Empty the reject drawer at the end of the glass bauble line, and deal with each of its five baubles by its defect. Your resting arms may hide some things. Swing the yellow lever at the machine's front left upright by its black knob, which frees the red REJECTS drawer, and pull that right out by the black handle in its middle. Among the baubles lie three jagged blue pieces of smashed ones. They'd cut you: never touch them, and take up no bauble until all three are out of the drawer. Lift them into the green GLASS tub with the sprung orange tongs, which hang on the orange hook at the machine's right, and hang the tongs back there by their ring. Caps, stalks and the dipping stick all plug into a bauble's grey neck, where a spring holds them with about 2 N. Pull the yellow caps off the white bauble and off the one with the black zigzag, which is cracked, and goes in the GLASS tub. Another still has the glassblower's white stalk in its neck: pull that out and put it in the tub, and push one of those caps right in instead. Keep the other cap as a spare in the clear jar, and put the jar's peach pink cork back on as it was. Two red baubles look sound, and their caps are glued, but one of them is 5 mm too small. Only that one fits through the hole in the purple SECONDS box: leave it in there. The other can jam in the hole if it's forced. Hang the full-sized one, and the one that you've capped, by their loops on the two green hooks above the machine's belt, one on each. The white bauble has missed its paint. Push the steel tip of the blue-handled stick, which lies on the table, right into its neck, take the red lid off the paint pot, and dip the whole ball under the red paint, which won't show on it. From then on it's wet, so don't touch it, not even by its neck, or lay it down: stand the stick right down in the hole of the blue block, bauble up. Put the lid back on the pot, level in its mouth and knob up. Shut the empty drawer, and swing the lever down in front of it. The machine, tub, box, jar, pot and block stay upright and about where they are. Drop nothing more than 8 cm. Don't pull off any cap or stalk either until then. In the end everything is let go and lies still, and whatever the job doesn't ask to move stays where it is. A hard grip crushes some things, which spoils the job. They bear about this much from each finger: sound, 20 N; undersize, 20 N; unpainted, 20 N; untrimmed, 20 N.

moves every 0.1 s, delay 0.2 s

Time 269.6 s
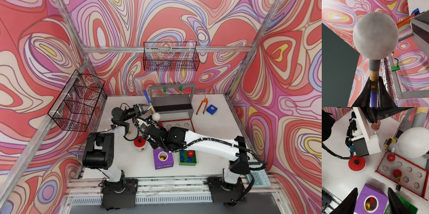C550 R488670336468574559582491557050 L484649376593484534496585552013

R462531505495486505495 L487498537494498501490
R467527503496488504500 L489501529494498501490
R469528502496488504495 L490502528494498501490
R470525501496489505500 L491503527494498500490
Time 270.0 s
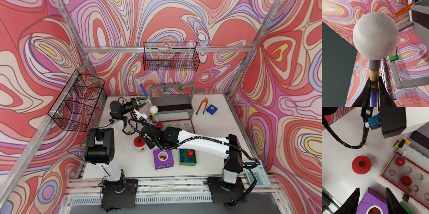C550 R482679338463576553576493565044 L480645386591484538493586551013

R471524502496490505500 L490501530495498500490
R473524502496491505500 L491503527495498500490
R476521500497491504500 L493504523495498500490
R479517499497493504500 L495504519496498500490
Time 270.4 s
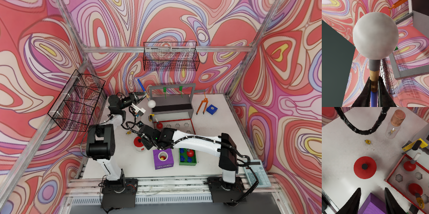C550 R476686339458577548571495570040 L477643394590485541492586550013

R481513499497494504500 L495505516496499500490
R483512499498495504500 L496506514496499500490
R485511499498495504500 L496507513496499500490
R486511499498495504500 L497507512496499500490
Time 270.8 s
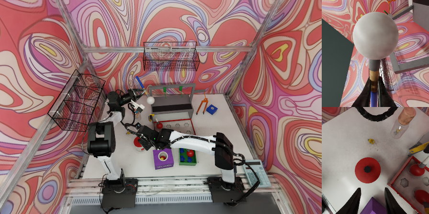C550 R474689339456578545568496573040 L475642399589485543491587549013

R486512499497496504500 L497506512497499501490
R486513500497496503500 L497506512497499501490
R488512499497496503500 L498507509
R489509498498497503500 L499509507497500500490
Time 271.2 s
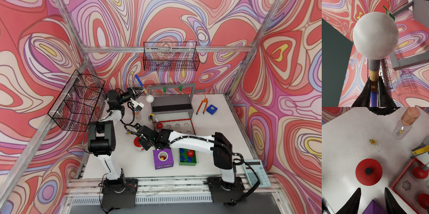C550 R473691340455577544567496574040 L474641401588485544490587549013

R490506498498497503500 L500510505497500500490
R490505498498497503500 L500509505497500500490
R490505498498497503500 L500507504
R490505498498498503500 L500507503
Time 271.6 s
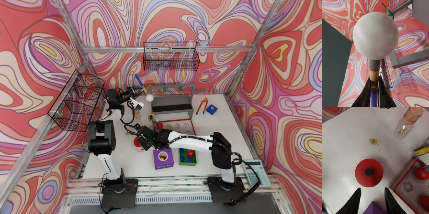C550 R472692340454578544566496575040 L474641402588485545490587548013

R492504498498498503500 L500507503
R495503499 L500505502
R497501499 L500502501
hold
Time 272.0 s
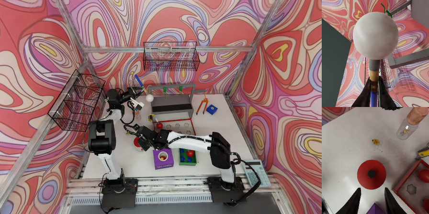C550 R470693339452577542565499576040 L474643403588486546490588546013

hold
hold
hold
hold
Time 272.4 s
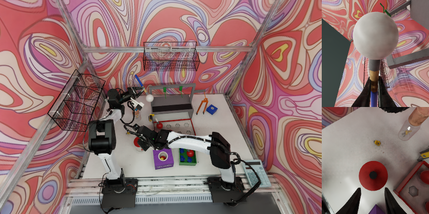C550 R469693339451577541564500577040 L473643403588486546490588546013

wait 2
R495507503
R491512506
R490511507
R488507508
R485497509501500503500
R483492509502500505500
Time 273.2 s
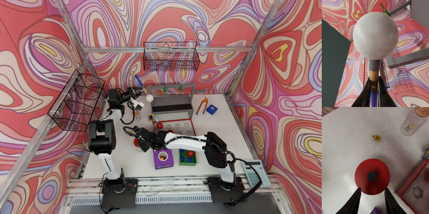C550 R469700340454579540565499576040 L473643403588486546490588546013

R484492508502500505500
R487495507502500504500
R488495507502500503500
R488494508502500503500
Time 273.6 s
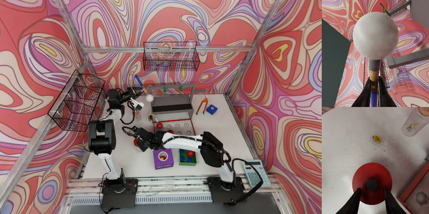C550 R467703342454579540565499576040 L473643403588486546490588546013

R489495508501499503500
R491496507
R493496505
R494496503
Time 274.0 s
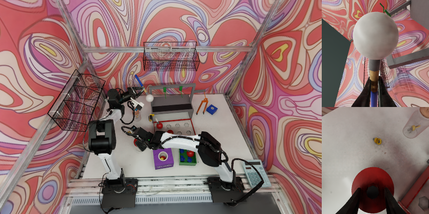C550 R465704343453578541565500576040 L473643403588486546490588546013

R495496502
R495496501
R495496501
R495496501
R496496501
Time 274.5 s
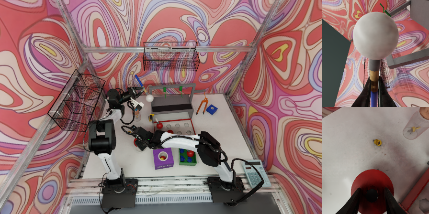C550 R464704344452578541565500576040 L474643403588486546490588546013

R499496500
R500496500
R500496500
R500496500
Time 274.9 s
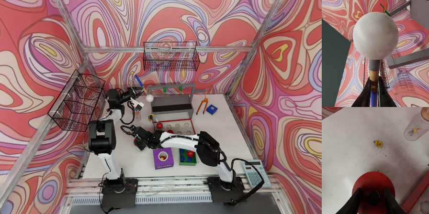C550 R463704344452578541564500577040 L474643403588486546490588546013

R500496500
R500497500
R500497500
R500497500
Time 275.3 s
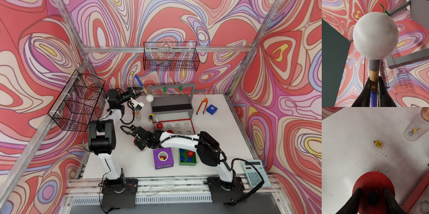C550 R463703344452578541564500577040 L474643403588486546490588546013

R500497500
R500497500
R500497500
R500497500
R500497500
R500498500
R500498500
R500498500501501501495 L500500500492502496490
R500498500501501501495 L500500500483503492490
R500498500501501501495 L500500500468506484490
R500498501501501501495 L500500500455508477490
R500498501500501500495 L500500500446509472490
R501499501500501500495 L500500500442509470490
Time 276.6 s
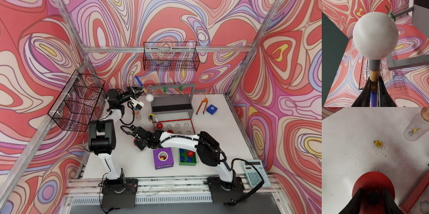C550 R463703344452578541564500577034 L474643403588487545498595531013

R501499500500500500495 L500500500440510469490
R501499500500500500495 L500500500439510469490
R501499500500500500495 L501500500438510469490
R501499500500500500495 L501500500438510469490
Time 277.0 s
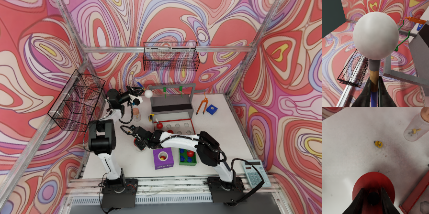C550 R463703344451577541564500577026 L474642403588487545528591471013

R501499500500500500495 L501500500438510468490
R501499500500500500495 L500500500438510468490
R501494500500500500495 L500500500438510468490
R501489500500500500495 L500500500438510468490
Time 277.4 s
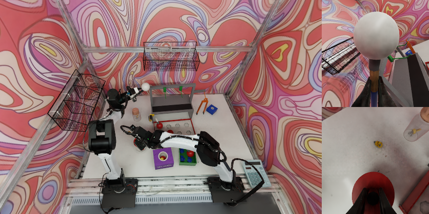C550 R463703344452577541564500577020 L474642403589487545544556430013

R500481499500500500495 L501500500438510468490
R499474500500500500495 L500500500439510469490
R502465498501500501508 L500500500439510469490
R507460497 L500500500439510469490
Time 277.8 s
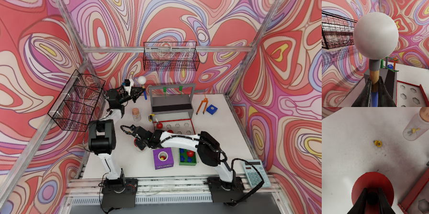C550 R463702344453578541564499577019 L473641403589487544544493410013

R521469490 L501500500450508474490
R531478487 L501500500462506480490
R540491483 L500500500471505485490
R527498488 L500499500481503490490
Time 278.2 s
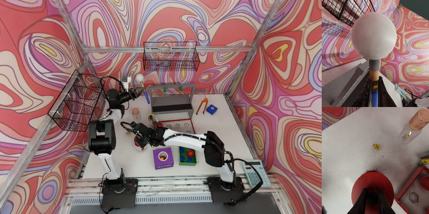C550 R469691342452577541565500576019 L473641404589487544525434429013

R523499488 L500501498486502494490
R523499487 L500502495489501496490
R532500482 L500503493490500497490
R521495486 L500501492493500498490
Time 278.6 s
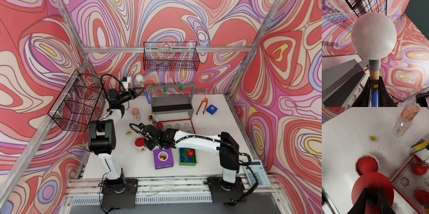C550 R481691338453578541565499576019 L473642404589487545518420442013

R516493487501500503500 L500502485488500498490
R516496488 L499503480483500498490
R513502490 L499505475478500497490
R506502494 L499507474476500497490
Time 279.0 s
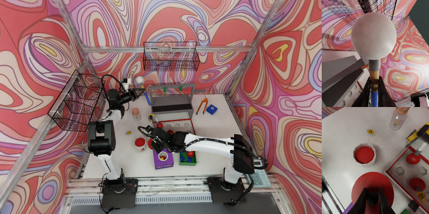C550 R490689333452577541565499576019 L473644402589491546516413453013

R497501498 L499512474474500497490
R496504498 L499517475471500496490
R497504498 L499519475470500496490
R497504498 L499519474470500496490
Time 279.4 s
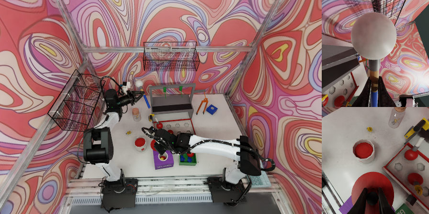C550 R492688332452577542565499576019 L472644396588498547514405471013

R497504498 L499518474470500496490
R498504499 L500518473470500496490
R498504500 L500519472470500495490
R499504500 L500519471470500495490
